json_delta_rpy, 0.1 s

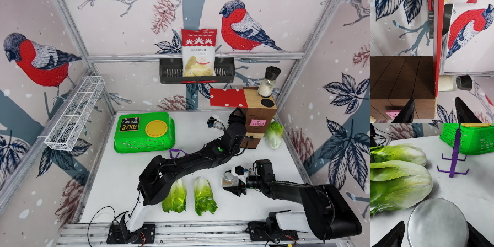R 207 -135 64, 23 90 -37, 96 -26 -4, 78. L 397 -165 332, 95 -30 1, -1 -1 100, 51. Camera -130 67 884, 66 0 -75, -2 -100 -1

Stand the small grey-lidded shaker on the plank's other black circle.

{"left": {"grip": 0.56}}
